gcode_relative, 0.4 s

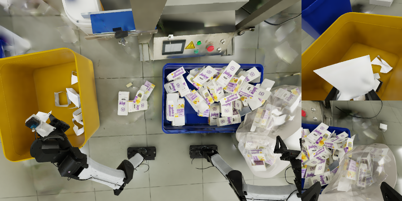R 218 -459 415, 75 -18 -64, -6 -98 20, 95. L 327 619 392, 52 64 -57, 64 -73 -23, 39. Camera 476 221 1063, -11 -6 -99, 0 -100 6

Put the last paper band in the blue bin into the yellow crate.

T2 G91 G1 X-0.2 Y0.5 Z-0.8 A0.0 B0.0 C0.0 S35.6
